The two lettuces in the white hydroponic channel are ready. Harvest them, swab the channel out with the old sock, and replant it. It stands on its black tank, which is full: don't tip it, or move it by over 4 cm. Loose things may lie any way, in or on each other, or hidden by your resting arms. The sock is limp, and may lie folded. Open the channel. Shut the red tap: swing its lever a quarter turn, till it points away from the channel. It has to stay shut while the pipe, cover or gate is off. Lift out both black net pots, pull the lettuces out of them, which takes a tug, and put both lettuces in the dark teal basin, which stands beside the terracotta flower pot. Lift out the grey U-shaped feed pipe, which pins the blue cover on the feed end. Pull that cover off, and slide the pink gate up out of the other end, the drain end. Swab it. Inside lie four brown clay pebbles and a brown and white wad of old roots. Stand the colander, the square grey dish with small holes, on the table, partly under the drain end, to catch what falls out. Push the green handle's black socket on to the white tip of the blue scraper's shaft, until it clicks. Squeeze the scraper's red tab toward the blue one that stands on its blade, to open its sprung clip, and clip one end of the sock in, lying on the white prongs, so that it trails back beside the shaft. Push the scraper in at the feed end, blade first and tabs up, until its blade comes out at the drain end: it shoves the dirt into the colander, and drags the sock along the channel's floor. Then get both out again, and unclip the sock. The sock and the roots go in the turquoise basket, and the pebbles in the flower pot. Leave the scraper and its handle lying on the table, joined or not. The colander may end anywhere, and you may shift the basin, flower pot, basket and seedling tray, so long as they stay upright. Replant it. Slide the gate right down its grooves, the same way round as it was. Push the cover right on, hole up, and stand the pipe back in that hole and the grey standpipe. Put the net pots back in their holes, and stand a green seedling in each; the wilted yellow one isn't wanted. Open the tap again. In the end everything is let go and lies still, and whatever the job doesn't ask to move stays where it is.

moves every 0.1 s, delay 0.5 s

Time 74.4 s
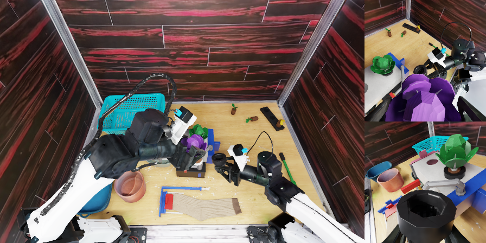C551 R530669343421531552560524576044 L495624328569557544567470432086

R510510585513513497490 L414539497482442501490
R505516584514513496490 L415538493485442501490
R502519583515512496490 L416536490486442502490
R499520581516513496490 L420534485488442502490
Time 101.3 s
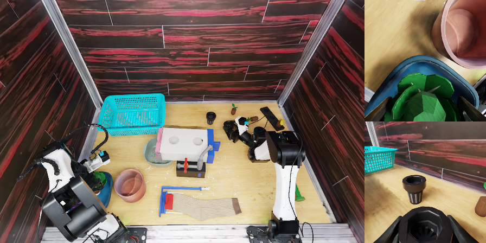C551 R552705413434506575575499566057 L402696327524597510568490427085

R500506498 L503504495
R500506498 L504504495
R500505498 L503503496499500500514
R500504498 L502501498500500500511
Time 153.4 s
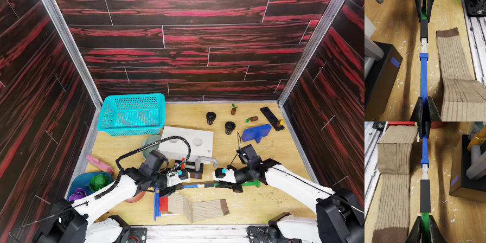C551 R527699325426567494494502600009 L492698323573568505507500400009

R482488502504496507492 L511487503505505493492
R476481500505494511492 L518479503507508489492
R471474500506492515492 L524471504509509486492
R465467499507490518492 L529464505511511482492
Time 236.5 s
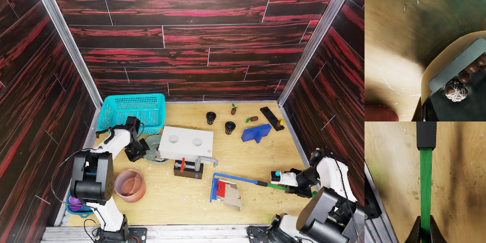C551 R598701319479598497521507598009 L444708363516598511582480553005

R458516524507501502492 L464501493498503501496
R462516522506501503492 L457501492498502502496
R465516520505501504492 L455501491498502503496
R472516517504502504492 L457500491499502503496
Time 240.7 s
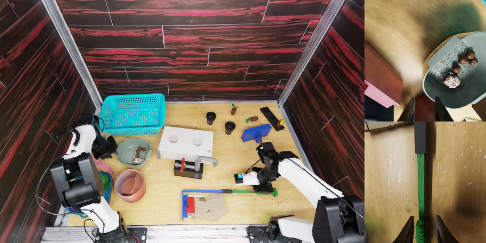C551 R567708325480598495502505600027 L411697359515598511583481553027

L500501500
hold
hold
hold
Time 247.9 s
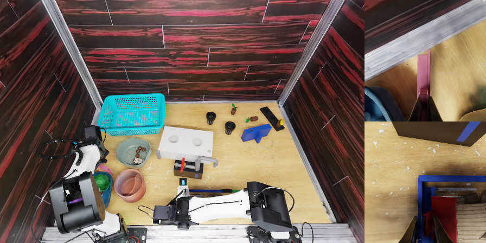C551 R493711311501587549600499499018 L389698352457588519546503589010

R467496504501499500490 L567443523510537504491
R468496508 L573450522510538504491
R469497510 L575452522512538503491
R471497511502500501490 L577453523514538502491
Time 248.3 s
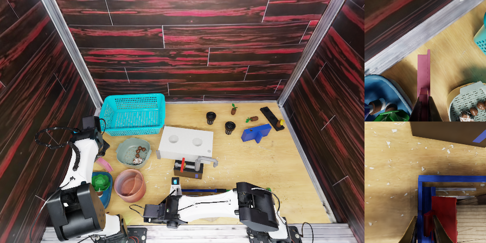C551 R483711312502587548600498499018 L398679356461587531563500577010

R473497511502500502490 L579454523515538502491
R482497506 L580457527516538502491
R489498503 L581461531516537501491
R495498501 L569473534515531501491
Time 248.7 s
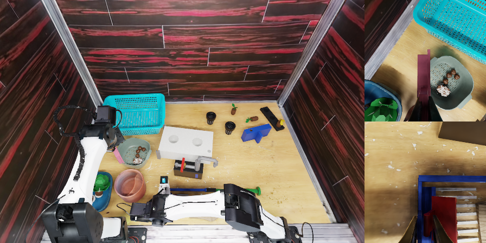C551 R472711313501588548600499499018 L421667363476585547588500547010

R495498500 L559478535516526499491
R495498500 L538485528515517498491
R495498500 L524488521513510497491
R496498500 L514485517513505497491
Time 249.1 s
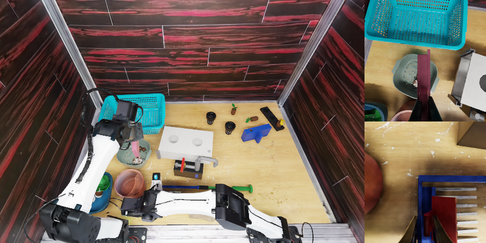C551 R466711316501588548600500499018 L445659367495582557600500509010

R496498501 L511486513511504497491
R497498501 L510485511510503497491
R497498502 L509483512510503496491
R498499502 L509484511510502496491
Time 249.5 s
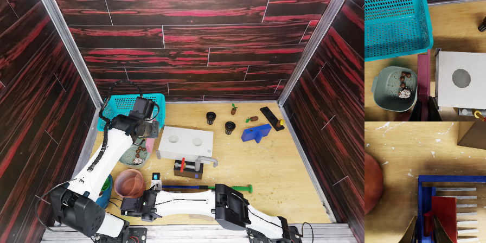C551 R466711316501588548600500499018 L457661372505581558599502490010

R498498502 L509484511510502496491
R498499502 L508484510510502497491
R498499502 L507485508508502497491
R498499502 L504486506507501497491
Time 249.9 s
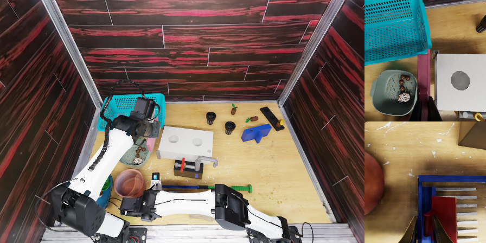C551 R466711316501588548600500499018 L458662373506580559599502488010

L502488504505500498491
L500491502504500499491
L500495500
hold
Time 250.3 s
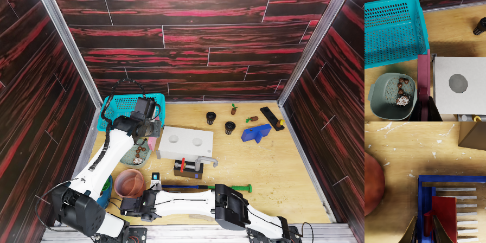C551 R466711316501587549600500499018 L460661375508578562599501486010

hold
L499502500
L499502500
L499502500
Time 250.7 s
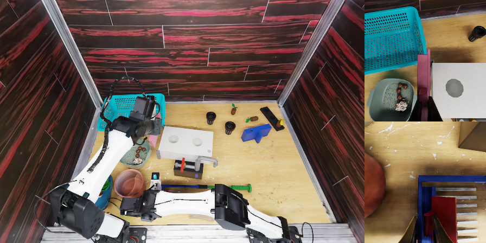C551 R466711317500587549600500499018 L461658376510574566599500486010

L499502500
L499502500
L499502500
L499502500
L499502500
L499502500
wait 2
R500501500 L501504501500500499491
R501502500 L502506502
R501502500500500499535 L502510502501500499491
R501502500500500499535 L503510503
R502502500500500499526 L504511502503500498491
R505502500 L505508502503499498491
R508502499499500496500 L507502501504499498491
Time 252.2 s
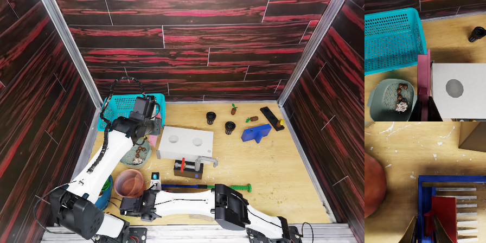C551 R465711317500587549600500499018 L460659376509575566599501486010

R508502499499500496500 L508496502504499498491
R508502499499500496500 L507494501504499497491
R507502499499500497500 L507493500503499497491
R510491498499498496500 L507493498502499496491
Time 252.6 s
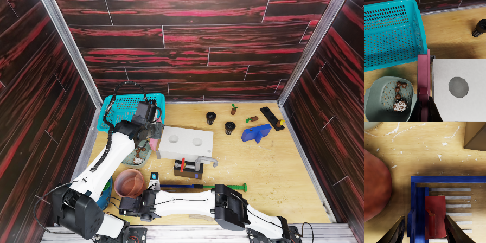C551 R463710317497587550600504499051 L461666375509576564599501485010

R512480497498496496500 L507493495502499496491
R522467495495489497500 L506494492501499495491
R530455494493482499500 L505495489501500495491
R549448494490476501500 L505497489499500495491
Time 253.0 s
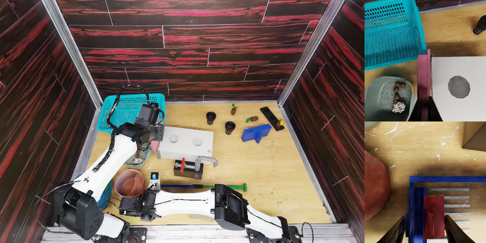C551 R464711317499587550600502499051 L462667375507576565599504485010

R556445498488472505500 L506499491497500496491
R566451502488471505489 L506502495494500496491
R568459504488471505489 L506504496491500497491
R568466507490473506493 L506504500489501497491
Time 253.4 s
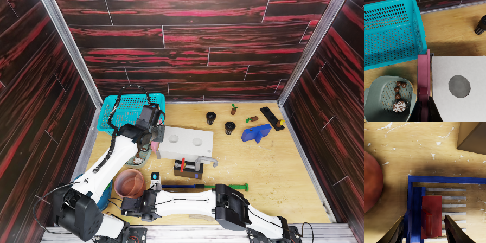C551 R469709316502588548600495504051 L462667374506575565599505486010

R569471510492476506500 L507504504489500497491
R568474517495481507500 L507504505489501497491
R567477521496485508500 L508504505489501496491
R566481528499492508500 L508504506490501495491
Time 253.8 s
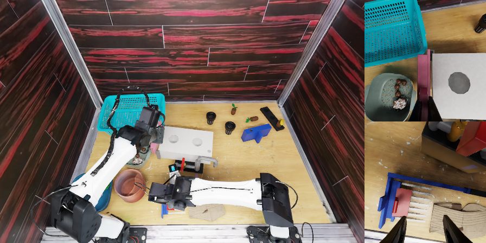C551 R496694317495593536595494529041 L462668372505577564599505486010

R565485531500496508500 L509503507491501495491
R562489537503501508500 L509504508494500495491
R560491541505503508500 L509506510496500494491
R558495547508504507500 L508511509498500494491
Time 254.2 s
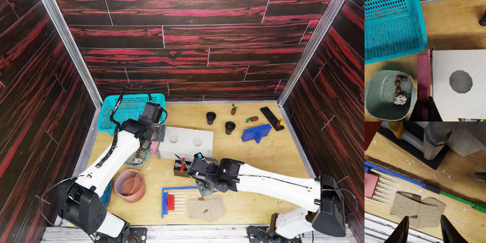C551 R522685325487595529591500541041 L462669374503582557599506485010

R555496553511503507500 L507515510500500493491
R552498559513501506500 L507521509500500494491
R550502564514499505500 L506527506499500494491
R547508569515495503500 L505525503498500495491
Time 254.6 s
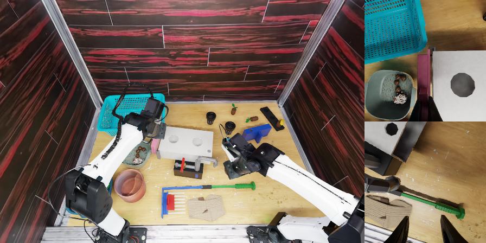C551 R544682337487595530594503533041 L462671376503585552599506485010

R546507574517492502500 L505522501497499495491
R542508578519489501500 L505514501498499495491
R539509581520487500500 L505509501498499495491
R531512571517487500500 L505507501498499495491
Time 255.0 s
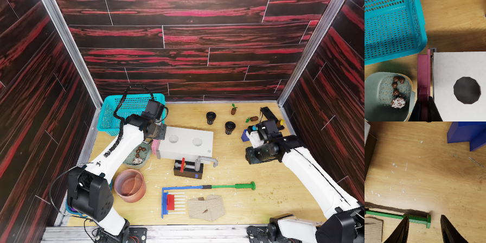C551 R571685354491593535599503517041 L462676378503585552599506485010

R525513561513489501500 L506505501498499495491
R512501543512492501500 L506506501497499495491
R502490529512493502500 L506505501498499495491
R495483519511495502500 L506505501498500495491
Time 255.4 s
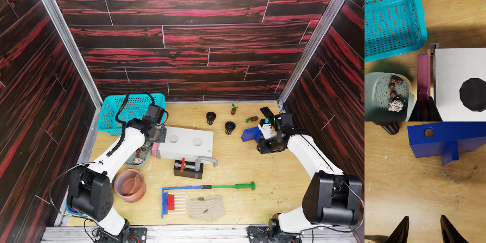C551 R587694370491592537599502517041 L462680377503586551599505485010

R495482516510496503500 L506504500498500496491
R495483515510497503500 L505503500499500497491
R495483515509497503500 L504502500
R496484513508497502500 L504500499
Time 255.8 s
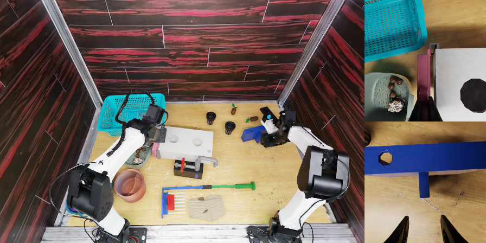C551 R596704383490591540597501523041 L462681378504586551599505485010

R498487509506498501500 L504500499
R499491504504499500500 L504500499
R500495500 L504500499
R501496499 L504500499
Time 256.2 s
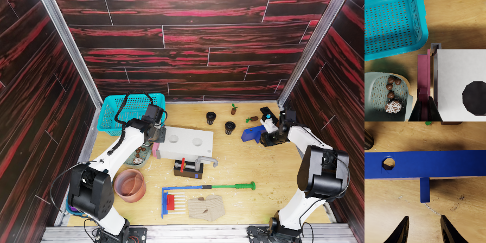C551 R595703385488590542597501526041 L462682378505586550599503486010

R501498498 L504500499
R501500498 L504500499
R501502498 L504500499
R500502498 L504500499
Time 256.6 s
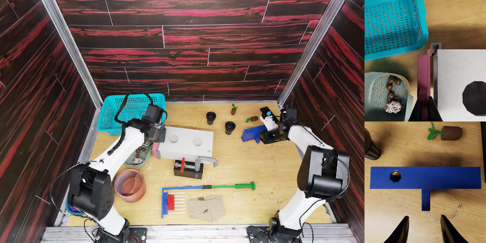C551 R594700388486587546596501527041 L462682378505586550599503486010

R500502498 L504500499
R500502498 L504500499
R500502498 L504500499
R500502498 L504500499
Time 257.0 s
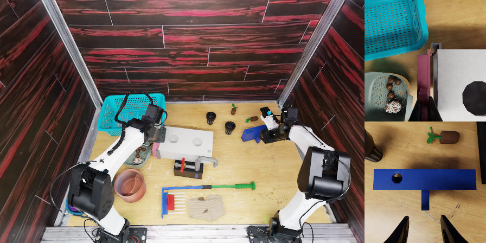C551 R594699388486587547596500527041 L462682378505586550599503486010

R500502498 L504500499
R500502498 L504500499
R500502498 L504500499
R500502498 L504500499
R500502498 L504500499
R501502498 L504500499
R499510508501501500500 L499497499
R498517518502501500500 L495495499499502498491
R497525523 L495487500502502498491
R497533524 L494479501505501499491
R495532519499500501500 L494468502510501500491
R494526514499500501500 L494457503513501500491
R496517511 L494450502517500499491
R497511509 L494447503519500499491
R497509507 L495453501517500500491
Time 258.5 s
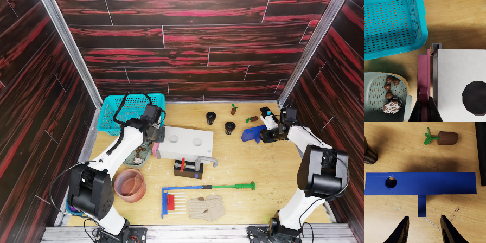C551 R595703391487587548596500527041 L461682378507587549599499486010

R497510506 L495462499515500500491
R497510506 L495473499510500502491
R497510506 L495481499508500503491
R498509505499500500460 L498483499506499503491
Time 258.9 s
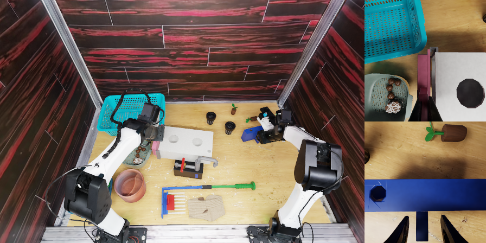C551 R594707393487587548596500527041 L461676378509583555599499485010

R499504504500500500460 L501483499506499503491
R500499504501500500481 L504483499506499503491
R501498503501500500489 L507484498506499502491
R501498503501500500489 L510484498505500501491
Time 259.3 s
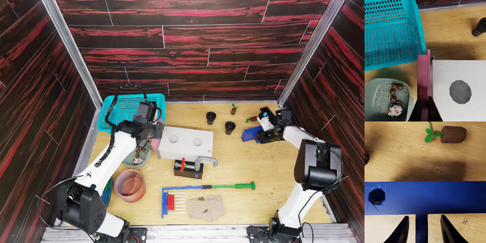C551 R593709394487587548596500527041 L461669378511577562599497486010

R501498503501500500489 L512485498505500499491
R500498502 L511485498504501498491
R500498502 L510486498504501497491
R493487493497493498490 L510486499503501496491
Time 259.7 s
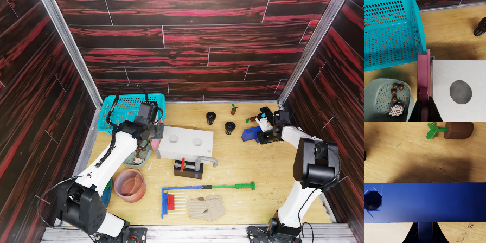C551 R593710394486587547596501527012 L462669378509577563599500486010

R485475485494487497490 L510486499503501496491
R469460479494475494490 L510486499503501496491
R456448473495465492490 L510486499503501496491
R443442465496455491490 L510486499503501496491
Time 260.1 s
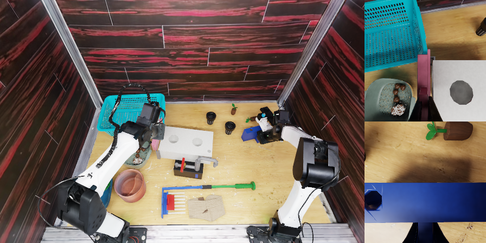C551 R593710394486587547596501527012 L462668378506576564599504486010

R437439459497450490490 L510486499503501496491
R434449451495446492490 L510486499503501496491
R433460443492444492490 L510486499503501496491
R436477440489445494490 L510486499503501496491
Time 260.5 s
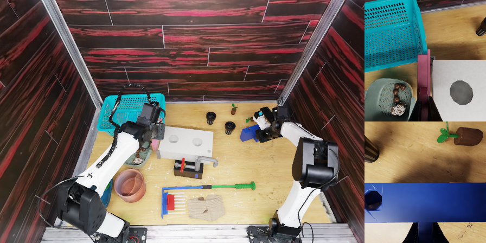C551 R588706393484590541592499538012 L462668378506576564599504486010

R439489439488447495490 L510486499503501496491
R448503448487456497490 L510486499503501496491
R457515456486465498490 L510486499503501496491
R475516469488478499490 L510486499503501496491
